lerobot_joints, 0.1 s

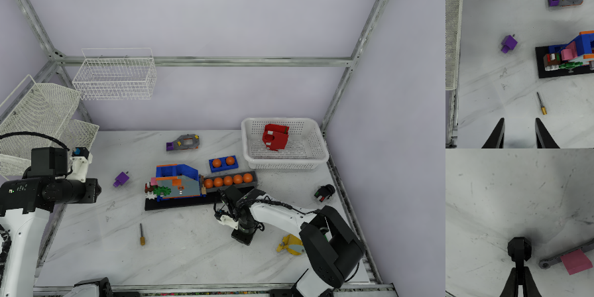R joints 40 93 55 -53 0 -20, 198 -135 32, -1 -1 -100, 87 -49 0, 7. L joints 7 64 80 -74 4 5, 251 326 269, 52 0 -85, 0 -100 1, 31. Camera -120 -41 891, 65 -2 -76, -2 -100 1
{"right_j1.pos": 40.1, "right_j2.pos": 92.7, "right_j3.pos": 54.5, "right_j4.pos": -52.6, "right_j5.pos": -0.1, "right_j6.pos": -20.1, "right_grip.pos": 7, "left_j1.pos": 7.2, "left_j2.pos": 63.8, "left_j3.pos": 79.7, "left_j4.pos": -74.4, "left_j5.pos": 3.8, "left_j6.pos": 5.4, "left_grip.pos": 33}

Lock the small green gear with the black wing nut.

{"right_j1.pos": 40.4, "right_j2.pos": 89.8, "right_j3.pos": 59.6, "right_j4.pos": -59.5, "right_j5.pos": 0.5, "right_j6.pos": -20.2, "right_grip.pos": 0, "left_j1.pos": 7.2, "left_j2.pos": 63.8, "left_j3.pos": 79.7, "left_j4.pos": -74.4, "left_j5.pos": 3.8, "left_j6.pos": 5.4, "left_grip.pos": 33}
